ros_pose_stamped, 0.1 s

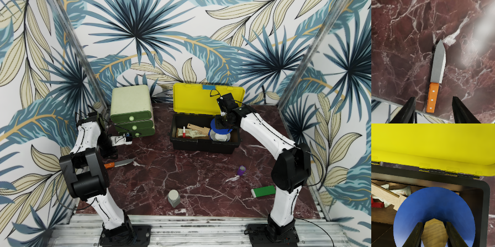R 459 -131 180, 51 3 -86, 5 -100 0, 30. L 336 403 107, 4 -10 -99, -92 -38 0, 46. Camera -102 68 904, 61 -2 -79, -1 -100 1
right_pose: {position: {x: 0.4593, y: -0.1306, z: 0.1797}, orientation: {x: -0.964, y: -0.024, z: -0.265, w: 0.007}}
right_gripper: {position: 0.0300}
left_pose: {position: {x: 0.3364, y: 0.4034, z: 0.1068}, orientation: {x: 0.830, y: -0.555, z: 0.042, w: 0.030}}
left_gripper: {position: 0.0459}

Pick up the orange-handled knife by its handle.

right_pose: {position: {x: 0.4594, y: -0.1306, z: 0.1798}, orientation: {x: -0.964, y: -0.024, z: -0.265, w: 0.006}}
right_gripper: {position: 0.0000}
left_pose: {position: {x: 0.3272, y: 0.4277, z: 0.0953}, orientation: {x: 0.805, y: -0.592, z: 0.025, w: 0.015}}
left_gripper: {position: 0.0463}
